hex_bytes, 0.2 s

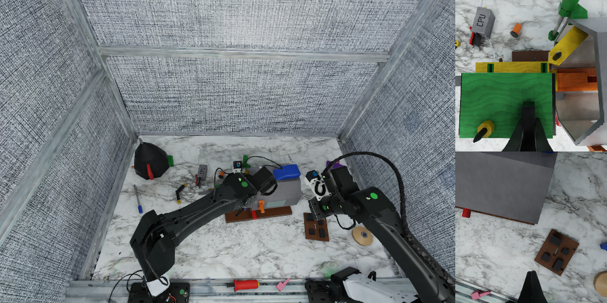R 312 703 330, -15 92 37, 94 1 35, 0. L 57 719 382, -4 86 51, 99 -1 11, 12. Camera 900, 2 78 63, 100 -3 0

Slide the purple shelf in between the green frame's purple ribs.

800800800800800800FFF83F8048267FB80280EFFF
